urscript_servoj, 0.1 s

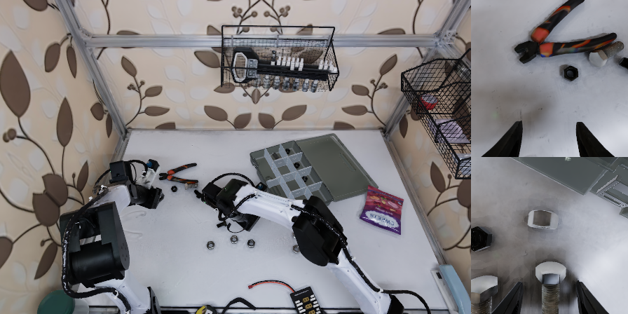R joints 55 142 119 -71 26 99, 322 35 14, 32 -29 -90, -67 -74 0, 53. L joints 16 97 55 -21 19 32, 384 361 55, 52 -19 -83, -35 -94 0, 54. Camera -121 64 881, 63 2 -78, 1 -100 -1
servoj([0.9633, 2.4833, 2.0784, -1.2349, 0.4459, 1.7200]) # right
rq_move(112) # right
servoj([0.2765, 1.6878, 0.9616, -0.3626, 0.3235, 0.5591]) # left
rq_move(107) # left

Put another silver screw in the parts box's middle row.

servoj([0.9633, 2.4833, 2.0784, -1.2349, 0.4459, 1.7190]) # right
rq_move(122) # right
rq_move(108) # left
